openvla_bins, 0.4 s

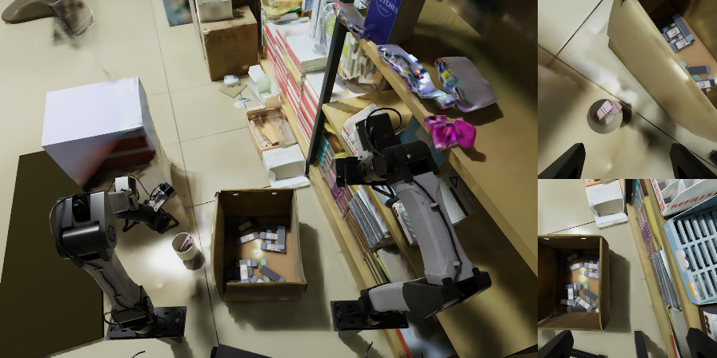R 224 -12 810, -3 8 100, 100 -3 3, 92. L -341 136 1093, 46 24 85, 75 41 -52, 69. Camera 837, 1 -55 -84

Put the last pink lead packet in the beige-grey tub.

128 128 128 128 128 128 255 128 127 127 128 129 128 194
